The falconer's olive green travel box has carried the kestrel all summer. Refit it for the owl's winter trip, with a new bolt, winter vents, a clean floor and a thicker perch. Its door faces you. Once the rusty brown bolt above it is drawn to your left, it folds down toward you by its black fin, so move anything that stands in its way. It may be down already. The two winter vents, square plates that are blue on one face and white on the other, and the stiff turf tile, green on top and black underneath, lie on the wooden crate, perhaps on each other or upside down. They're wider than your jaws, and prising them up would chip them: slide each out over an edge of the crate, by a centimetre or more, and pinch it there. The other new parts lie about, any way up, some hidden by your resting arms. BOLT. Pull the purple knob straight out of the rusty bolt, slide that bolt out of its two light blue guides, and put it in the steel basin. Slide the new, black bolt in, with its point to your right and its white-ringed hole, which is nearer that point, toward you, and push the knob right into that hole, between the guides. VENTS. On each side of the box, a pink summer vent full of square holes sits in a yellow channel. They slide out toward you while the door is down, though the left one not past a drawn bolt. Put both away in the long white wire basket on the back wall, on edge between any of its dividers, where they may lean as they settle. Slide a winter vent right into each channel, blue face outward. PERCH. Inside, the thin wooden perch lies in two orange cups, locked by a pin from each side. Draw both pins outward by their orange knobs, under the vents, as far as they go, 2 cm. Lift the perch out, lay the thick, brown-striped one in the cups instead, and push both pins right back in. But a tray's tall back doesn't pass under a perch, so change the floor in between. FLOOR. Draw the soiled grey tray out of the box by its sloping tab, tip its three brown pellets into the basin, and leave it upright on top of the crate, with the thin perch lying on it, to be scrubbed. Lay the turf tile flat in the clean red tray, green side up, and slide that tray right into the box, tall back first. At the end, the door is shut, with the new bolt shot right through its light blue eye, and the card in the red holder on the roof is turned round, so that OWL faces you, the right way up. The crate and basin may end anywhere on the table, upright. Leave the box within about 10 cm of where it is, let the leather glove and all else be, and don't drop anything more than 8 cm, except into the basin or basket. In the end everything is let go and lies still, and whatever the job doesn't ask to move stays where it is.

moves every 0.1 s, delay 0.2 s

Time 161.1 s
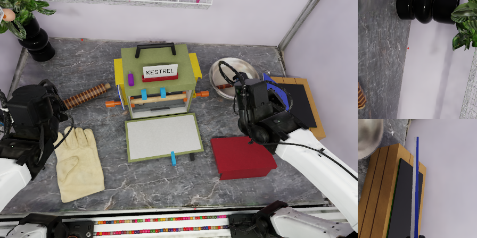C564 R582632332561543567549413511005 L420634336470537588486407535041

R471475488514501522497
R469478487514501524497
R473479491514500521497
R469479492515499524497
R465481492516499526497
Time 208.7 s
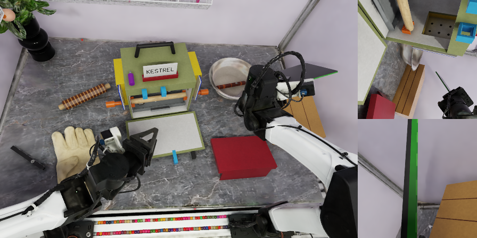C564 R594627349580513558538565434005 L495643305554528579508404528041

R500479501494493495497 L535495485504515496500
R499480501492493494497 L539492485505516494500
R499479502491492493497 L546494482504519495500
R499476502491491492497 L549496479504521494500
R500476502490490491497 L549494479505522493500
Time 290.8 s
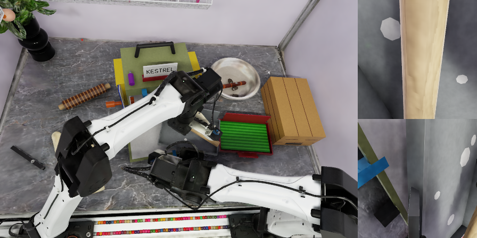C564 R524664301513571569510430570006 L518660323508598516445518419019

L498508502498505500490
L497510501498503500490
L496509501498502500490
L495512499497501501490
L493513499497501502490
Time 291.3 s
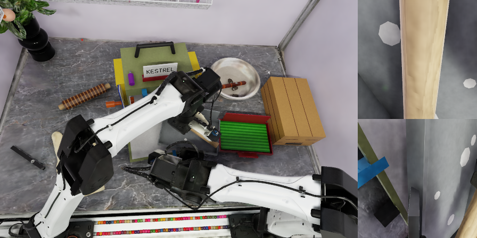C564 R524664301513571569510430570006 L519662325510598516440519422019

L493513498497501502490
L493512498497501502490
L493510498497501502490
L494508499497501501490
L494508498497501501490
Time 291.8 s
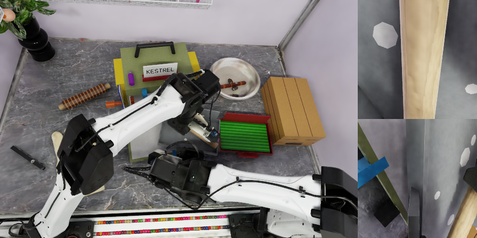C564 R524664301513571569510430570006 L519664325510598516440518422019

L494508498497501501490
L495506498497501501490
L498502498
L500501498
L500501498
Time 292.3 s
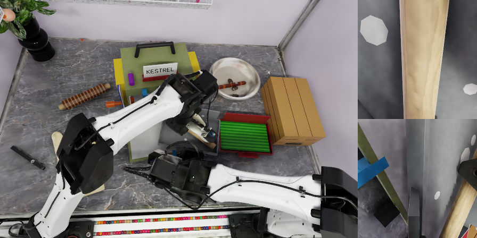C564 R524664301513571569510430570006 L517666325509599514440516422019

hold
hold
hold
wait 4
L499500499500500501514
L499500499500500501510
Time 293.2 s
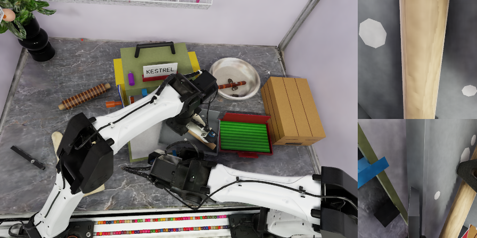C564 R524664301513571569510430570006 L517666324509599513439516422019

L499499500500500500507
hold
hold
hold
L498492496500500501500
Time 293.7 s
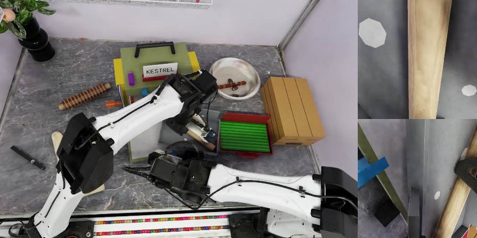C564 R524664301513571569510430570006 L517666324509599513439516422028

L495485492499501502500
L492475493
L491464497
L485456500503499497500
L477452499506498494500
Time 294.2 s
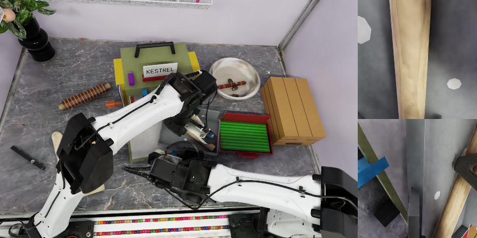C564 R524664301513571569510430570006 L515665323506599510439512422028

L479458500506498494500
L473461498507498492500
L471468497508497491500
L467477494507497492500
R514497498499501499496 L481477500507498492500
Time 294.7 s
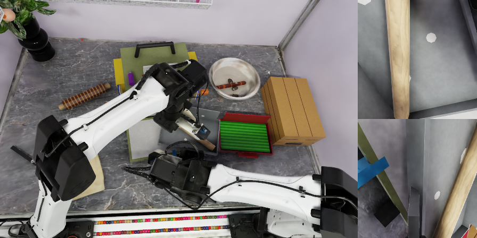C564 R524664301513571569510430570006 L507655321508599513441515421028

R529494495499502499496 L499477506507500491500
R541490492499502498496 L508482507506501492500
R534491493499502498496 L507486504505501494500
R533492493498501497496 L506487503504501495500
R536495492497501496496 L505487502504501495500
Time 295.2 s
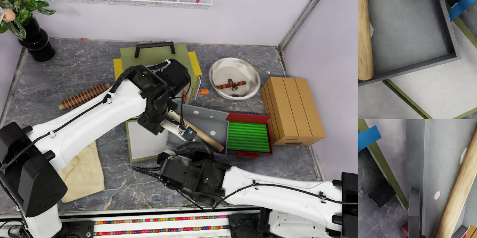C564 R532662299514571569512430570006 L499652319510598515444518419028

R545495490496501495496 L503487501503500496500
R534495491496501495496 L502489500503500497500
R533495495496501496496 L501493500
R535495498496503496496
R543494500496505496496
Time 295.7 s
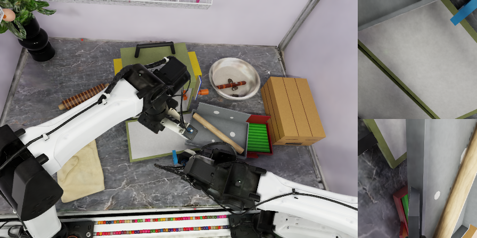C564 R546658298517571568515430570006 L500649320514597518444523420028

R540491508498507498496 L500502500
R534491517498508499496 L500502500
R529492522498509500496 L499502500
R524492528499509501496 L499502500
R518489533500509502496 L499502500
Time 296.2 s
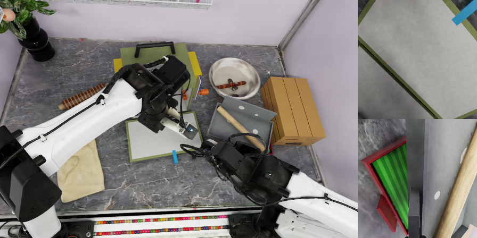C564 R563654301528571565525429566006 L500649320515597519444524421028

R514486538501510503496
R513485542502511503496
R514487543502513503496
R511489536502511503496
R513491536502513503496
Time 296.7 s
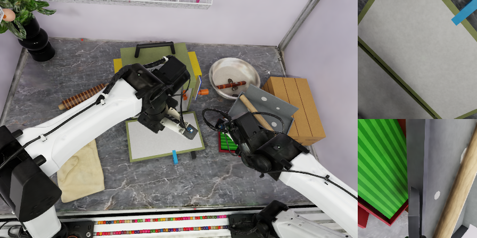C564 R575651312542571556537430561006 L500649320515597519444524421028

R516492537503516503496
R511494530503513504496
R514495528504515503496
R518495527504518503496
R523496531503522502496
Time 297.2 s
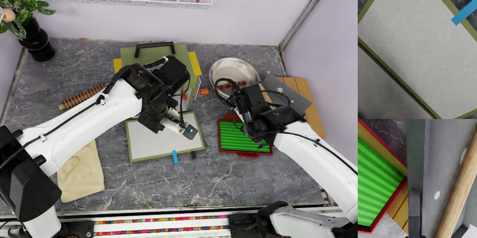C564 R583650323553572545549430552006 L500649320515597519444524421028

R528498530502526501496
R528500526502526500496
R528500523501526500496
R529500521501527499496
R530501519500527499496
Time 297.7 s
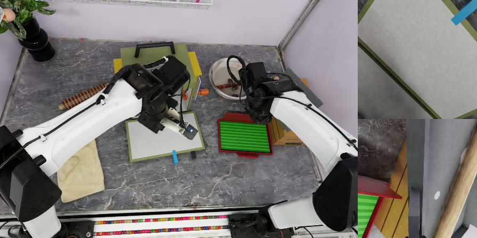C564 R591650334562573530564431534006 L500649320515597519444524421028

R528503516499526499496
R525505512498523499496
R521505508498520498496
R514509501498514498496
R509511497497510497496
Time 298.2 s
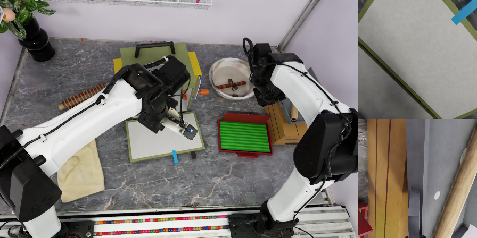C564 R601651344568573510572432511006 L500649320514597519444524421028

R506513494497506497496
R506513496497505497496
R506511497497503497496
R505513496496502497496
R504515495495501497496
